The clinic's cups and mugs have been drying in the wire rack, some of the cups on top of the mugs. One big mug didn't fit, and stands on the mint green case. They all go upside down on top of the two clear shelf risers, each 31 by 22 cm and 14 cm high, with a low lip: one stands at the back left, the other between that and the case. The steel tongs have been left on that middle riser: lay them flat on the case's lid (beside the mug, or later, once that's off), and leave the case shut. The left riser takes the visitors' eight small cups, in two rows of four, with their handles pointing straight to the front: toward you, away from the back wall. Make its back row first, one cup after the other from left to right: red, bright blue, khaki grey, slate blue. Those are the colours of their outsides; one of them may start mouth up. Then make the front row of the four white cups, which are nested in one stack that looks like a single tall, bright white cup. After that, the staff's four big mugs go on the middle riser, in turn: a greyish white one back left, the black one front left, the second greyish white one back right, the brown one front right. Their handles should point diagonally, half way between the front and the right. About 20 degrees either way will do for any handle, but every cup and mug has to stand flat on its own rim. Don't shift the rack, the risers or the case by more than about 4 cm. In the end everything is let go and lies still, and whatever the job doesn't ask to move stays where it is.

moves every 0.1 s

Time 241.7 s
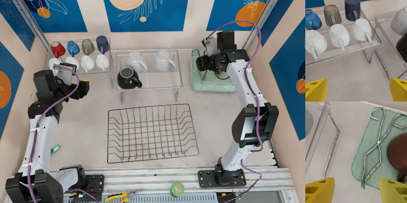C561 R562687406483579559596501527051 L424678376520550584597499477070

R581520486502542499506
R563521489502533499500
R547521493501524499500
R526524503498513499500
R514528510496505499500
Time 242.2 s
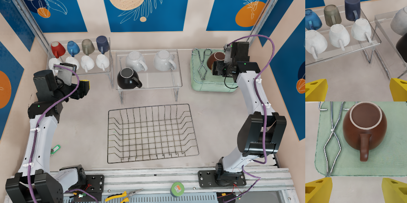C561 R580691402501577564600502496055 L424678376520550584597499477070

R509525509496503499500
R508526507495502498500
R508527504494502498500
R508527502493502499500
R507528501492502499500
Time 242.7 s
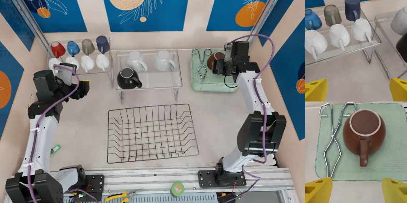C561 R581691404502575566600502495055 L424678376520550584597499477070

R507528501492502499500
R506525500493502499500
R505517499495502498500
R504506499498501498500
R503500500
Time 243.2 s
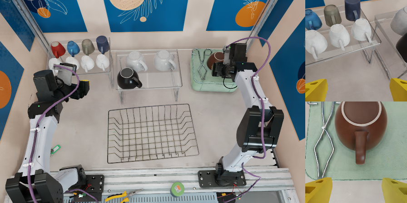C561 R582698404503579561600501494055 L424678376520550584597499477070

hold
hold
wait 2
R501508506
R503517512
R504522516501498500500
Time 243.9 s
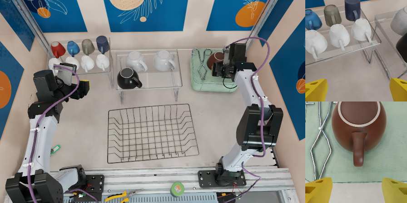C561 R583700406504579561600500493055 L424678376520550584597499477070

R504523517
R502519517502498500500
R500515519503497500500
R499511519503498500500
R498508519503498500500
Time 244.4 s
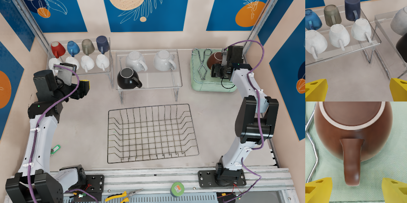C561 R585710411505580560600499493055 L424678376520550584597499477070

R498506515502499501500
R498504512
R497498510503500501500
R497494509503500501500
R497494508503499501500
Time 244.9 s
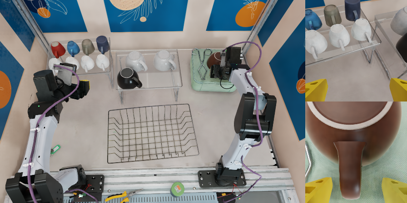C561 R585713412505581559600499493055 L424678376520550584597499477070

R497494507
R497493507503499501500
R497493507
R497493507
R497494506
R497494505
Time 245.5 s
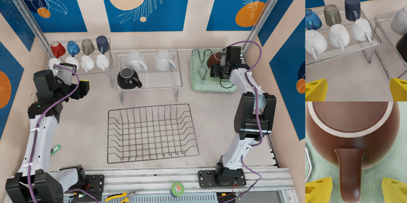C561 R585712414505580560600499493055 L424678376520550584597499477070

R497496503
R498498501
hold
hold
hold
R499501500500500500460
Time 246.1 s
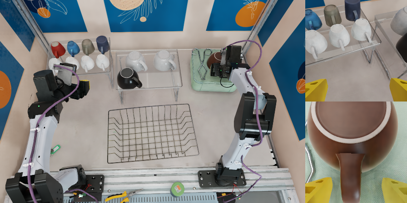C561 R585711414505579561600499493046 L424678376520550584597499477070

R499501500500500500460
R499500500500500500463
R500501499500500500484
R500501499499500500485
R500501499499500500485
R500501499499500500485
R500489504503500500490
R500478509508500500490
R500465508508500500490
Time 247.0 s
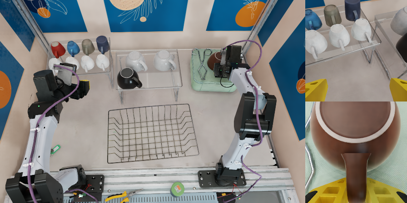C561 R585711414505579561600500493015 L424678376520550584597499477070

R500452506509500500490
R500442506510500499490
R499437505510500499490
R500437507512500499490
R501438510514500499490
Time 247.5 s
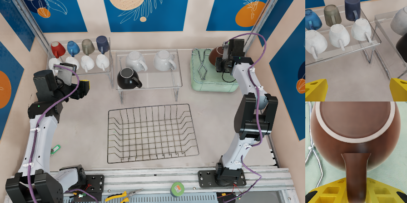C561 R585702416505578562600500493015 L424678376520550584597499477070

R501456508511500499490
R501472505508500500490
R501475502507500500490
R500473502507500499490
R499473503507500499490
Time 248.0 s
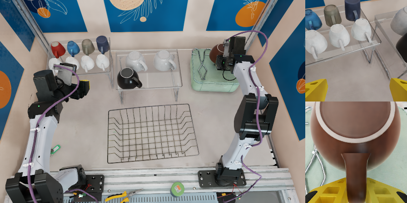C561 R585700417505577563600500493015 L424678376520550584597499477070

R499472504508500499490
R501471504508500499490
R501471505509500499490
R501471505509500499490
R501471505509500499490
R479461498507491500490
R456453491506482500490
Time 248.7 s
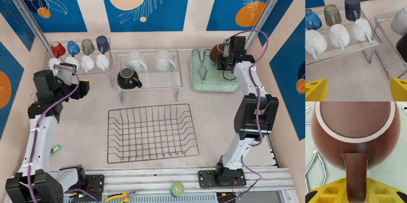C561 R584698417504577564600500494015 L424678376520550584597499477070

R435450484503473500490
R421456477500467500490
R418465470498465499490
R422475464495465499490
R426480458495465498490
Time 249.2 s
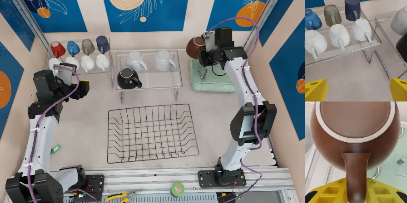C561 R555682410479576562595500531015 L424678376520550584597499477070

R428479454495465499490
R429481450497464499490
R430482447498464500490
R437497447497465500490
R442511449495467500490
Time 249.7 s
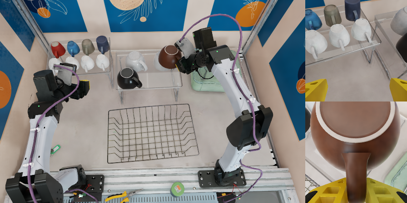C561 R528677394457578547574501567015 L424678376520550584597499477070

R457519466499475500490
R468527480501482499490
R485536490500490498490
R494537498500496498490
R498526500
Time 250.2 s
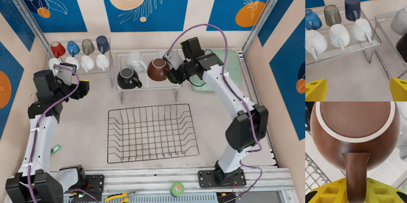C561 R519687388453580537564502577015 L424678376520550584597499477070

R498515499
R498505500503498500490
R498504499502498500490
R499506497
R500507496
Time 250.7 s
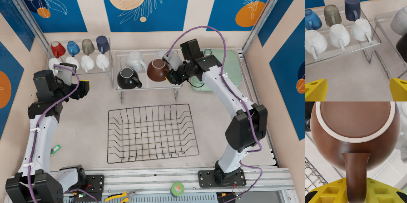C561 R519689388453579538563501577015 L424678376520550584597499477070

R500506496
R500502496
R499499498
R499497499
R499498499
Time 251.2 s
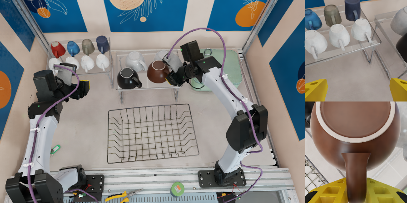C561 R519690388452580538562500578015 L424678376520550584597499477070

hold
hold
hold
R499502499
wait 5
R502507504502500501490
R503512507504500502490
R504516508504500502490
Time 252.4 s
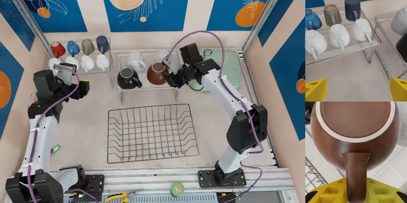C561 R519694387453580537562500579015 L424678376520550584597499477070

R503513509505500503490
R502508508505500503490
R502506506504500502490
R502506502500500501490
R500503501499500500490
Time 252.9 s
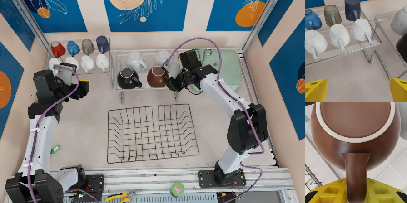C561 R519699387452579538562500579015 L424678376520550584597499477070

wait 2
R502500502
R502500502
R501500502
hold
R503510497495501498519
R507521494491501496519
R507521493491501495517
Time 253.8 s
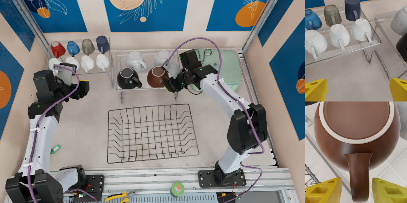C561 R519699387452579538562500579033 L424678376520550584597499477070

R507521491491501495500
R511505489491501496500
R515489486492500496500
R517481483492500496500
R518479479492500496500
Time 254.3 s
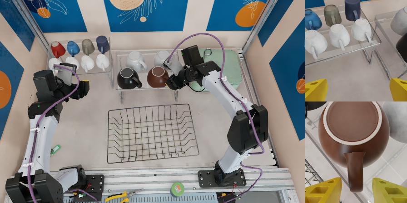C561 R520695387453580538562500578033 L424678376520550584597499477070

R523479468490499496500
R527476459490499497500
R530480449491499497500
R530485442493499498500
R523486448496499499500
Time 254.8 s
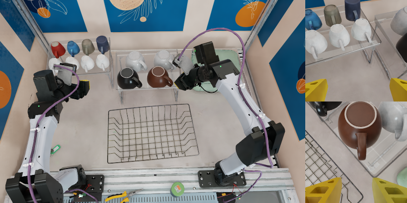C561 R529678376452578540562498579033 L424678376520550584597499477070

R519490457498499500500
R512503473495500499500
R509516482492500498500
R507525487489500496500
R506528489488500496500
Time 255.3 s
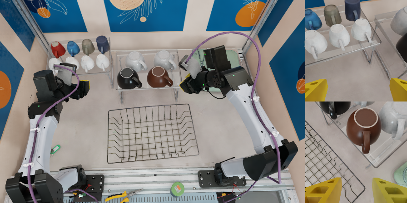C561 R531671370449573545562495579033 L424678376520550584597499477070

R506525490489500496500
R506525490489500496500
R505522491490500496500
R503517494493500497500
R501511498496500499500
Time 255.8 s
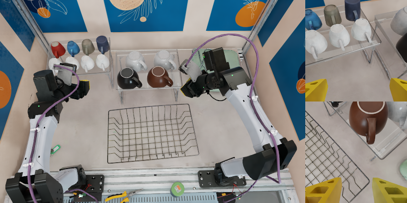C561 R533676367451578539562499579033 L424678376520550584597499477070

R500506500
hold
hold
hold
hold
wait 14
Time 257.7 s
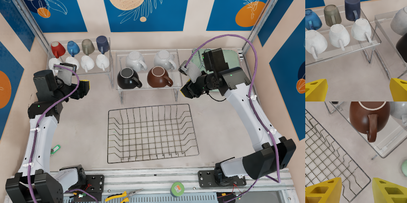C561 R533677367452579538561500579033 L424678376520550584597499477070

hold
hold
hold
hold
hold
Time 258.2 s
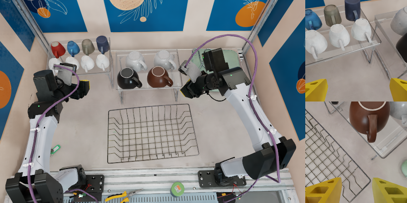C561 R533677367451579538561500579033 L424678376520550584597499477070

hold
hold
hold
hold
hold
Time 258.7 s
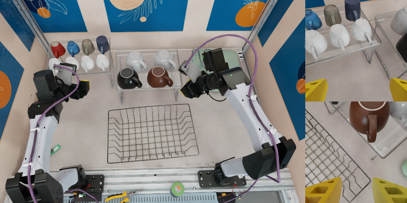C561 R533677367451579538561500579033 L424678376520550584597499477070

done
